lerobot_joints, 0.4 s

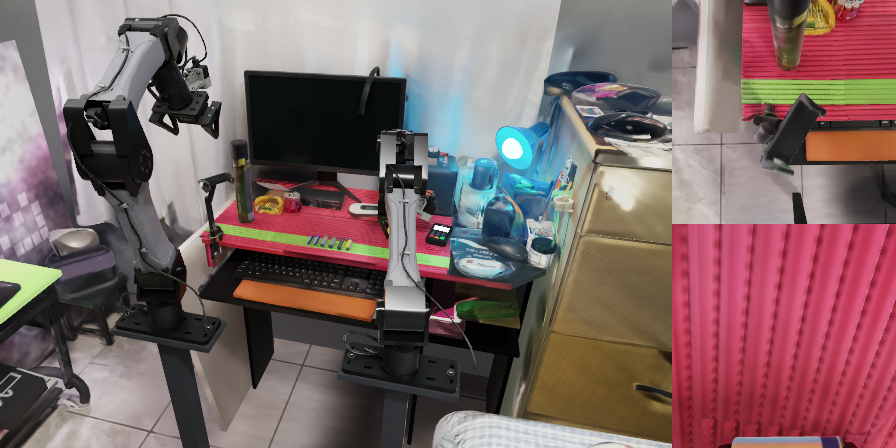R joints 10 146 130 -74 0 92, 481 -139 20, -2 0 -100, -99 -14 2, 47. L joints 11 75 98 -83 6 10, 274 271 327, 50 0 -86, 0 -100 -1, 91. Camera -626 -267 669, 84 21 -50, 24 -97 0
{"right_j1.pos": 10.2, "right_j2.pos": 146.3, "right_j3.pos": 129.9, "right_j4.pos": -73.9, "right_j5.pos": 0.2, "right_j6.pos": 91.7, "right_grip.pos": 51, "left_j1.pos": 11.3, "left_j2.pos": 74.9, "left_j3.pos": 98.2, "left_j4.pos": -82.9, "left_j5.pos": 6.0, "left_j6.pos": 10.3, "left_grip.pos": 99}

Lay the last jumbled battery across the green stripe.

{"right_j1.pos": 10.1, "right_j2.pos": 141.1, "right_j3.pos": 126.8, "right_j4.pos": -73.1, "right_j5.pos": 0.0, "right_j6.pos": 91.6, "right_grip.pos": 40, "left_j1.pos": 11.3, "left_j2.pos": 74.9, "left_j3.pos": 98.2, "left_j4.pos": -82.9, "left_j5.pos": 6.0, "left_j6.pos": 10.3, "left_grip.pos": 100}
